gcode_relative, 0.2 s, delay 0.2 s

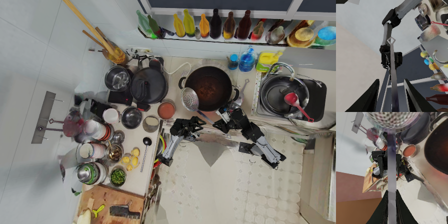R 96 28 423, -14 89 -44, 68 -24 -70, 15. L 80 100 394, 4 -96 29, 70 -18 -70, 51. Camera -16 -7 1622, 11 28 -95, 21 -95 -25

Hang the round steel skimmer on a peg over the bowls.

T1 G91 G1 X-0.6 Y0.2 Z0.2 A0.0 B0.1 C-0.1 S0.0
T2 G91 G1 X0.1 Y-0.3 Z-0.5 A0.1 B-0.1 C-0.2 S51.2
